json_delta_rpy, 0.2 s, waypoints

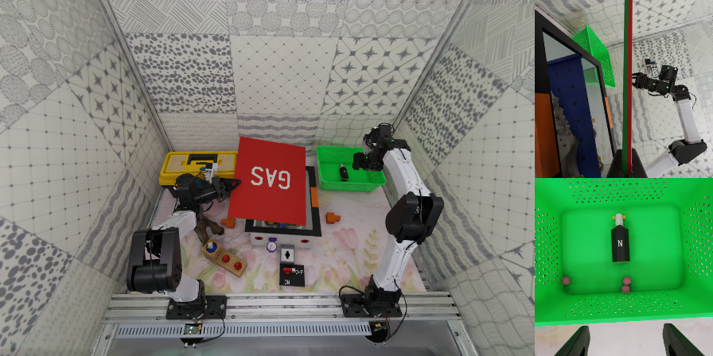R 496 -350 199, 46 -4 -88, -10 -100 0, 59. L 371 175 240, 46 -89 -3, -22 -15 96, 5. Camera -132 80 886, 63 -2 -77, -1 -100 2

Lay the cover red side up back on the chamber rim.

{"right": {"position": {"x": 0.0, "y": 0.0, "z": -0.1}, "grip": 0.66}, "left": {"position": {"x": -2.7, "y": -7.4, "z": -13.6}, "rotation": {"roll": -2.8, "pitch": 2.8, "yaw": 1.3}, "grip": 0.00}}
